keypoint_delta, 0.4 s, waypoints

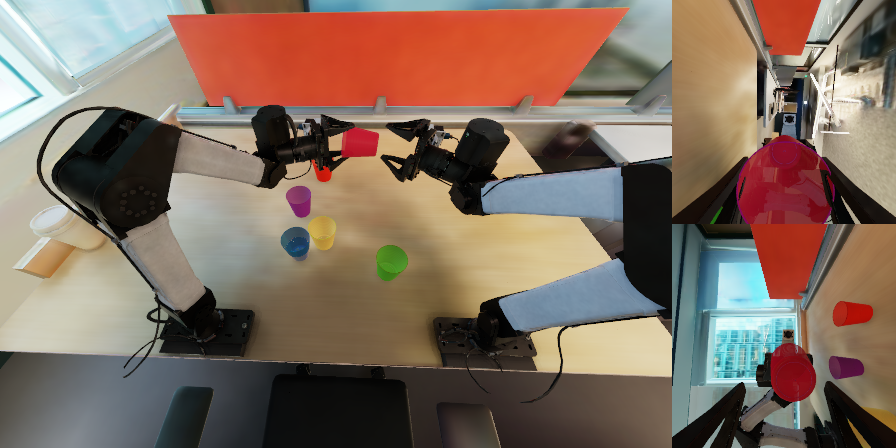R 118 313 453, -80 0 60, 0 100 0, 82. L 25 324 484, 95 2 30, 1 -100 3, 74. Camera 567, -2 82 58, 100 2 0

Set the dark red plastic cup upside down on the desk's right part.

R473511507500503501501503499 L500498500500505499499494500
